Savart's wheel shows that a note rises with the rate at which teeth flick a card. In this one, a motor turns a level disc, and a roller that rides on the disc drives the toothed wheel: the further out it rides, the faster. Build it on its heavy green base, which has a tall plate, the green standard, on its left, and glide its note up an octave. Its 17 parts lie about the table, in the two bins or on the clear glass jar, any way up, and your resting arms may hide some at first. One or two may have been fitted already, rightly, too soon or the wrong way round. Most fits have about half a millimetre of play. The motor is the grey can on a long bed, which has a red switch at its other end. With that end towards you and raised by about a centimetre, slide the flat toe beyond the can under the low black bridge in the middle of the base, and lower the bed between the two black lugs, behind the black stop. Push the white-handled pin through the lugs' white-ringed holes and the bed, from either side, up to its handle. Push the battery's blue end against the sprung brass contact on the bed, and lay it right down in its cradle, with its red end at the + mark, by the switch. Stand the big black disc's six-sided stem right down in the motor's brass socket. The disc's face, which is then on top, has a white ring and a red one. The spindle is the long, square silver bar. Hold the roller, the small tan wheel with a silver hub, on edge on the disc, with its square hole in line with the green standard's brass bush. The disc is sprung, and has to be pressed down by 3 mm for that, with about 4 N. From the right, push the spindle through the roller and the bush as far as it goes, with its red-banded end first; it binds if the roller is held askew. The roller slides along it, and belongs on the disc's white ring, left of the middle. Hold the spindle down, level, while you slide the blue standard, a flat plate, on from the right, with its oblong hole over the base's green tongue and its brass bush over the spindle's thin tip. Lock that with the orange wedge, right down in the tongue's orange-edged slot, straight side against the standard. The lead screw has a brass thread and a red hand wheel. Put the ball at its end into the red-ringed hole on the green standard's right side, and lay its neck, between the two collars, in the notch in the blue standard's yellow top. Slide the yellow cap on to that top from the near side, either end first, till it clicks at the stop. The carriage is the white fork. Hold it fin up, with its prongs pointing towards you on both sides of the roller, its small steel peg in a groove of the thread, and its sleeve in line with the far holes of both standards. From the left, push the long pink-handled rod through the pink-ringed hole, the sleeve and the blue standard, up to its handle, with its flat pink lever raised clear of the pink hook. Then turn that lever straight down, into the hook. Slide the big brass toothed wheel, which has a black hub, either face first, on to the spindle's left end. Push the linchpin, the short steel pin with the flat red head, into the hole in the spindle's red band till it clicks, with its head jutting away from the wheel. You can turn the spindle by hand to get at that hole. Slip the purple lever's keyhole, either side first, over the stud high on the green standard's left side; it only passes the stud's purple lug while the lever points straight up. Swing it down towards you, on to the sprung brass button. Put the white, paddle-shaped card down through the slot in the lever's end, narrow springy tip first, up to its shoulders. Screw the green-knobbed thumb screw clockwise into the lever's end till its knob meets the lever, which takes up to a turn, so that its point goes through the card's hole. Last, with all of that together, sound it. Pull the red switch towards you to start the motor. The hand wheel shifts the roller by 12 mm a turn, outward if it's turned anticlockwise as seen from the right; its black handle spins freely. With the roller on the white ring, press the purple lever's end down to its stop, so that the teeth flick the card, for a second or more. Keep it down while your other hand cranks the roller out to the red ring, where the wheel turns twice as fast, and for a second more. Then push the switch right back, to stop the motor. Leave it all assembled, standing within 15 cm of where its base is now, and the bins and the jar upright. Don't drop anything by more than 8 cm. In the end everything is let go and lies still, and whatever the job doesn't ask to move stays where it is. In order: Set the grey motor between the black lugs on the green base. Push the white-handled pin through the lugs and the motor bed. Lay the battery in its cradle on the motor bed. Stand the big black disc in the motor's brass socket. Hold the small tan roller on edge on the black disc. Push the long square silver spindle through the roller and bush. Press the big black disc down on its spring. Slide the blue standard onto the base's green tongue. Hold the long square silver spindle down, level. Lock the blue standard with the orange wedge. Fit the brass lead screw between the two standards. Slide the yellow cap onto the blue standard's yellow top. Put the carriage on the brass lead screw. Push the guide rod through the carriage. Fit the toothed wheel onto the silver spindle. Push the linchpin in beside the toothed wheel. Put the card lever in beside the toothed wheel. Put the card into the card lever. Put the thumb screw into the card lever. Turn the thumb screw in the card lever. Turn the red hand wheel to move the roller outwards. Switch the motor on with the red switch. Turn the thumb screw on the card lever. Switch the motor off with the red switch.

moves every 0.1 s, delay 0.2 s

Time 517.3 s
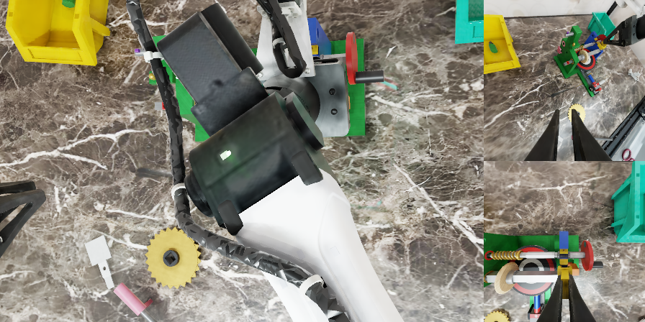C571 R469637282504589545600496498010 L398626254551572548583474451018

hold
hold
hold
R499500501
